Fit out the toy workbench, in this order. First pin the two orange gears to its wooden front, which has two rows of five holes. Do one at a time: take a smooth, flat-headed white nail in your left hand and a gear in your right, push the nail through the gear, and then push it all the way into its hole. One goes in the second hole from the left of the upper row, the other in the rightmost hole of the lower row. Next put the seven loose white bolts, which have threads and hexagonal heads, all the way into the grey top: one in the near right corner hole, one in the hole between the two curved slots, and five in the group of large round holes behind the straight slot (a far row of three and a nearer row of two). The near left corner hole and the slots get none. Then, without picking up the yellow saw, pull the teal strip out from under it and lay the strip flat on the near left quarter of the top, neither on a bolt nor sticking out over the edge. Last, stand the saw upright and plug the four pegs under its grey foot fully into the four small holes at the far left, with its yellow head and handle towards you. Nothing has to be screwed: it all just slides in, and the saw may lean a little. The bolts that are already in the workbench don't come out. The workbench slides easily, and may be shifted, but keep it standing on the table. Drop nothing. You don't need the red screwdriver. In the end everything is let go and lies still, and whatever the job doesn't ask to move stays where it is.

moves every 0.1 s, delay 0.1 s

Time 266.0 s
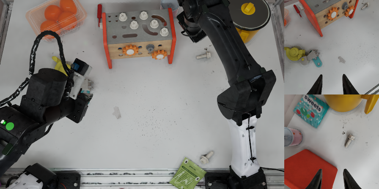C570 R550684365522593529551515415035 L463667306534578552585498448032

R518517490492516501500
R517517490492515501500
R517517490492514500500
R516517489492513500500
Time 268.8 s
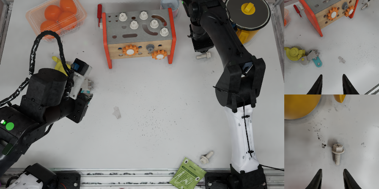C570 R561707364528596506511503401035 L463667306534578552585498448032

R505497490497501499500
R505497490496501499500
R505496490497501499500
R505495490497501499500
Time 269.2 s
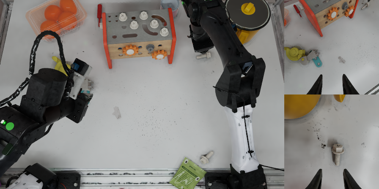C570 R561708364527596506511503401035 L463667306534578552585498448032

R505495490497501499500
R504495490497501499500
R505499490497501499500
R505502490497501499500
R505506490497501499500
R505505491497501499500
R505503492
R505503493
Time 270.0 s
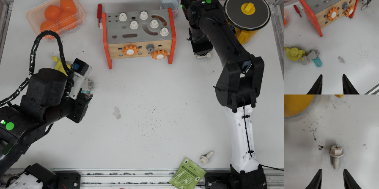C570 R561712364528596504511501401035 L463667306534578552585498448032

R505505491
R505505492
R505503492
R504502493
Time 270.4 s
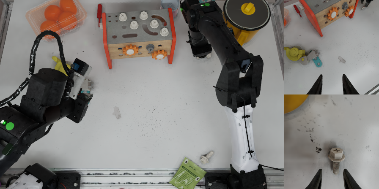C570 R562717363528596503511500401035 L463667306534578552585498448032

R504501493
R504499494
R504498493
R504498493
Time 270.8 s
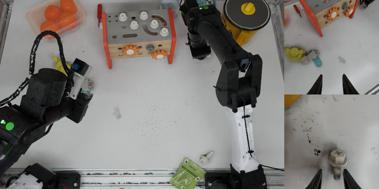C570 R562720363528596504511501401035 L463667306534578552585498448032

R504498492
R504497492
R505498491
R505498491
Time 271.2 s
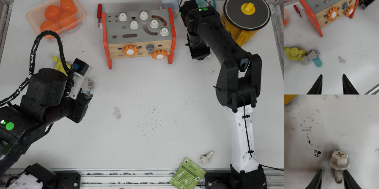C570 R562721364528596504511501401035 L463667306534578552585498448032

R505497491
R505499491
R505499491
R505499491
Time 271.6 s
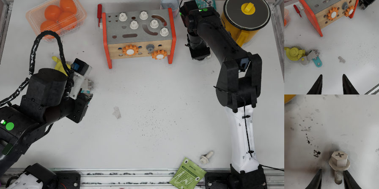C570 R562721364528596504511501401035 L463667306534578552585498448032

R505499491
R505499491
R505499491497501500500
R504499492497501499500
